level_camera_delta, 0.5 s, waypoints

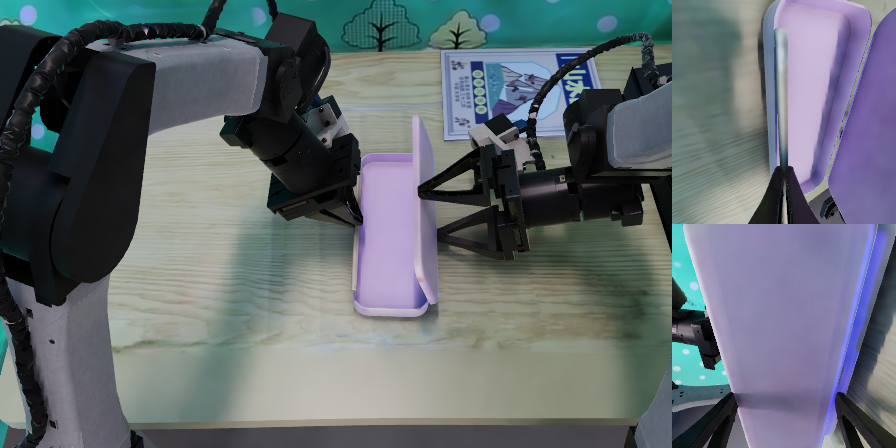R 81 625 420, -96 28 5, 27 96 -4, 80. L -11 647 433, 48 87 -9, 87 -49 -1, 5. Camera 690, -4 84 55, 100 4 0

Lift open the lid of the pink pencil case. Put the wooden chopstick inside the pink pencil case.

R500500499500500501496 L508476507507500494495
